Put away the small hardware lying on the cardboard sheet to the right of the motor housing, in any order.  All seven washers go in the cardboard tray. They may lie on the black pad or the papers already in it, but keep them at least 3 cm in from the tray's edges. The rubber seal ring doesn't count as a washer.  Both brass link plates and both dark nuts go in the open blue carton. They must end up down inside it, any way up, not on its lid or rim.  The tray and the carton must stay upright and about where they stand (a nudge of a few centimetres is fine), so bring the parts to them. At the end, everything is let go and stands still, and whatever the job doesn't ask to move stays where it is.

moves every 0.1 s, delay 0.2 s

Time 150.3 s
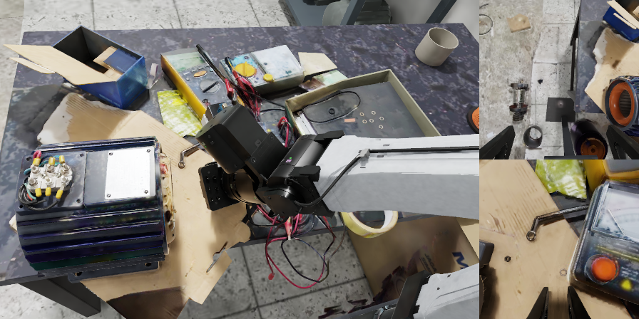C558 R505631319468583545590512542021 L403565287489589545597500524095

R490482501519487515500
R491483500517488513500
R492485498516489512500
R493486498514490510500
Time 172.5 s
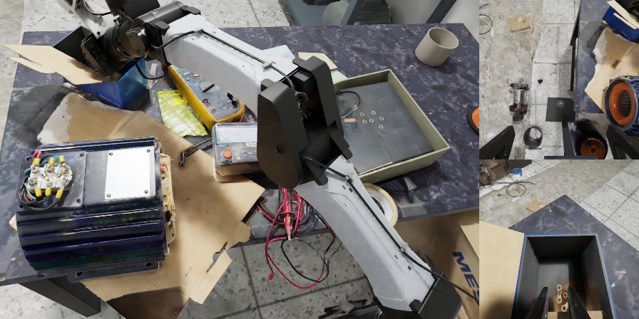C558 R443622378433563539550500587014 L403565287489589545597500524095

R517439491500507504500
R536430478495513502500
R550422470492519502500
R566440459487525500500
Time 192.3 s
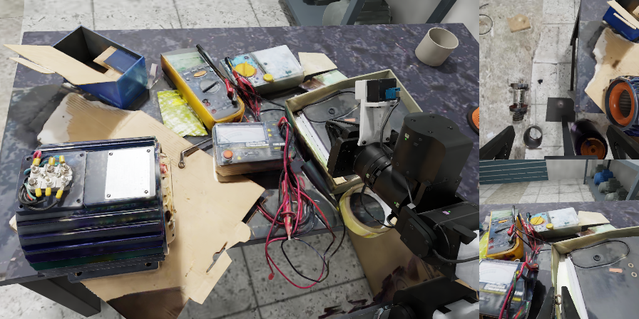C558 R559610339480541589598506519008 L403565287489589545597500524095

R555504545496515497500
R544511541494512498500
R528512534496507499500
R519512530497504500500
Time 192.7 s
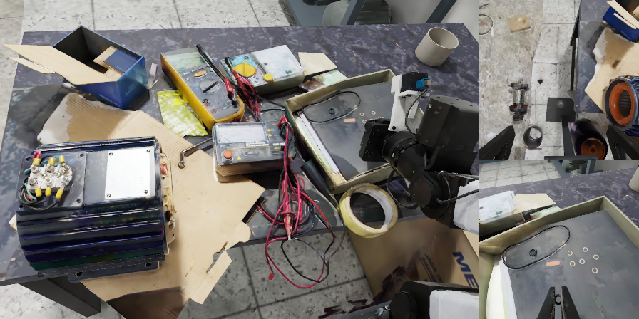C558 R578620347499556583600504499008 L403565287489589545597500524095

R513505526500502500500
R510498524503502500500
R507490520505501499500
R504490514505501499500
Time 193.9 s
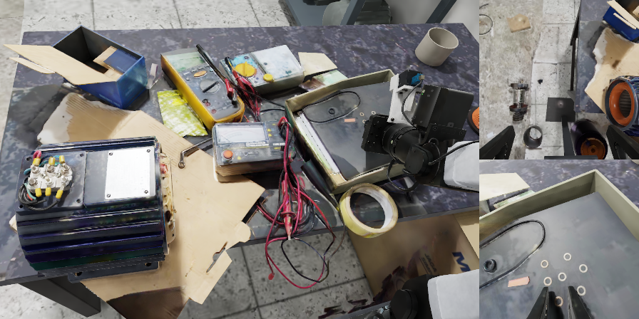C558 R585630354503564577600504493021 L403565287489589545597500524095

R503492508503501499500
R503492508503501499500
R503492508503501499500
R503492508503500499500
R503492508503500499500
R503492506503500499500
R502494505
R501494504
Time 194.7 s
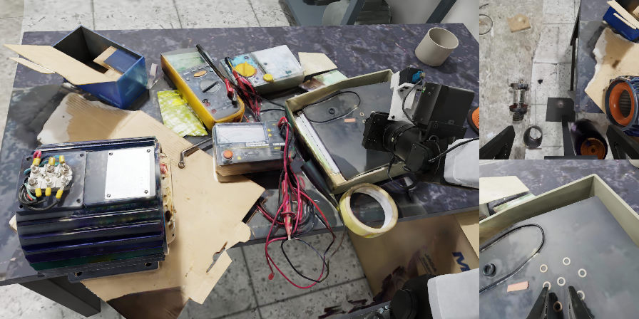C558 R585629355503564577600504493021 L403565287489589545597500524095

R501494504
R501494504
R501494504
R501494504
R501494504
R501494504
R501495504
R501496503
R501497502
R501498501
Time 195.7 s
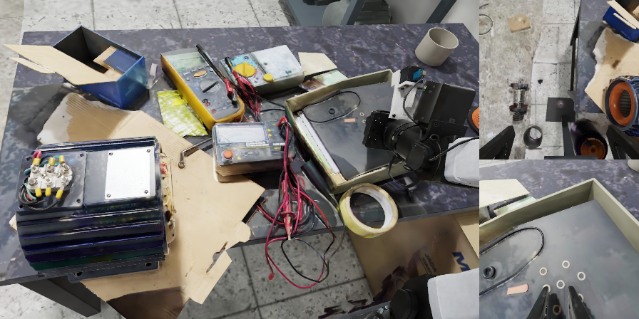C558 R585628356503563578600503493021 L403565287489589545597500524095

R500498501
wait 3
R499492499503500500500
R499486497505500500500
R498471492510500499500
R497460487514500499500
R496458479515500499500
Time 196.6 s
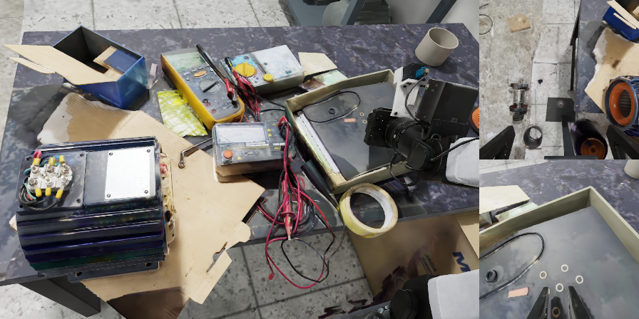C558 R586624357504559581600503493021 L403565287489589545597500524095

R495462476515500499500
R495474475511500499500
R495483477509500499500
R495493482505500500500
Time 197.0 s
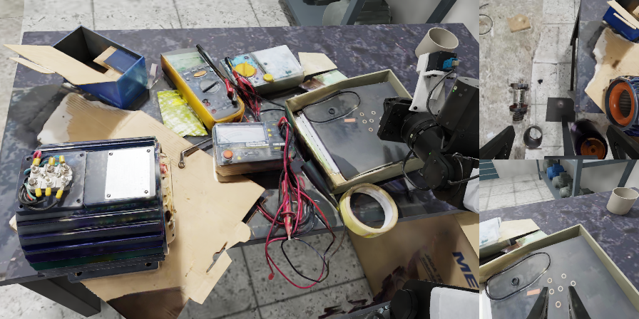C558 R585607351505541591600502494021 L403565287489589545597500524095

R496500485503500500500
R498505490
R498508492
R498508494
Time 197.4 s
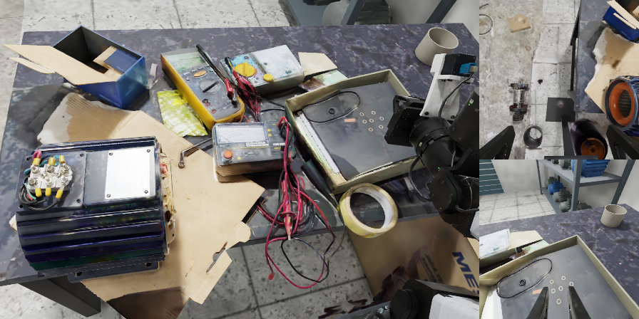C558 R584603348506534594600501494021 L403565287489589545597500524095

R499508495
R499508495
R498508495
R499509495
R499508495
R498508495
R498508495
R499509495
R499509494
R499508495
R498508495
R498508495
R499508495
R499508495
R498508495
R498508495
R499508495
R499508495
R498508495
R499508495
R499508495
R499508495
R498508495
R498508495
R499507495
R499505496
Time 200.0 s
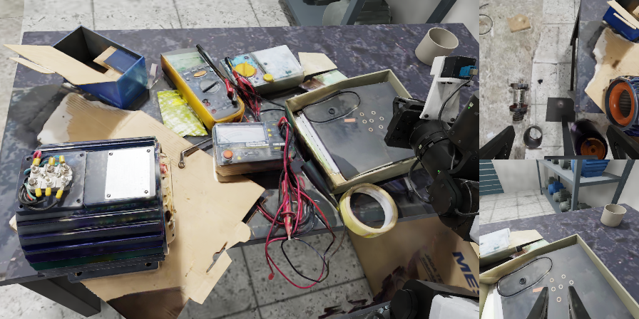C558 R584603347506535594600501494021 L403565287489589545597500524095

R499505496
R499505497
R499505497
R499504497
R499503498
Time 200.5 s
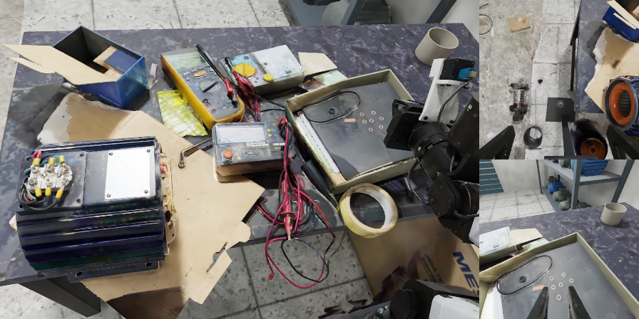C558 R584604347506535593600501493021 L403565287489589545597500524095

R499503498
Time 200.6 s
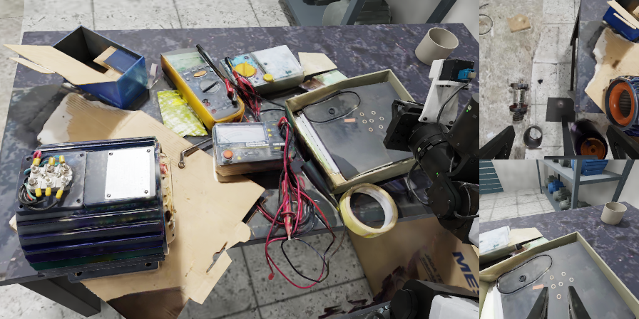C558 R584604347506535593600501493021 L403565287489589545597500524095

done
